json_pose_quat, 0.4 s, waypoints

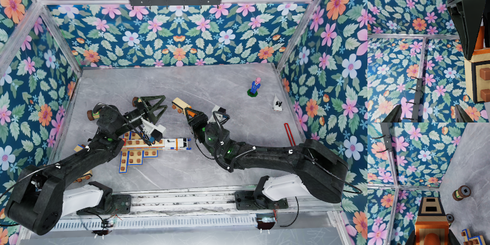R 287 -28 222, 87 47 -13, -6 -17 -98, 31. L 284 66 289, 49 -87 7, 4 -5 -100, 53. Camera -148 10 877, 51 -2 -86, -3 -100 1
{"right": {"position": [0.287, -0.028, 0.222], "rotation": [0.544, -0.669, 0.346, -0.371], "gripper": 0.031}, "left": {"position": [0.284, 0.066, 0.289], "rotation": [0.191, -0.171, 0.661, -0.705], "gripper": 0.053}}

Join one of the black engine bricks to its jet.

{"right": {"position": [0.299, -0.010, 0.230], "rotation": [0.478, -0.739, 0.233, -0.414], "gripper": 0.000}, "left": {"position": [0.296, 0.095, 0.262], "rotation": [0.122, -0.335, 0.668, -0.653]}}
